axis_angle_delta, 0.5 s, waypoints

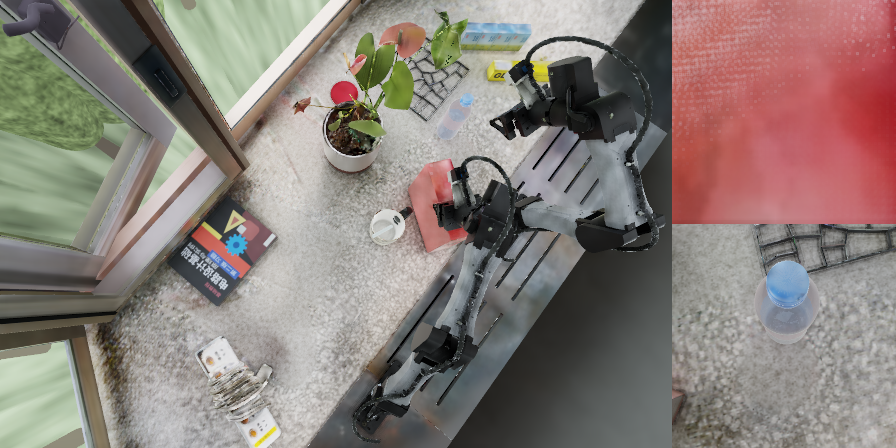R 226 -401 313, 51 -14 -85, -26 -97 0, 92. L 196 -179 186, 45 -27 -85, -59 -80 -6, 67. Camera 273 191 1168, 11 -15 -98, -78 -63 0

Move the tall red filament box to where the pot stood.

right position: 0.0 0.0 0.0; rotation: 0.74 0.02 -0.68 0.4; gripper: 9.3
left position: 0.2 -0.6 3.1; rotation: -0.91 -0.41 0.09 4.7; gripper: 2.6
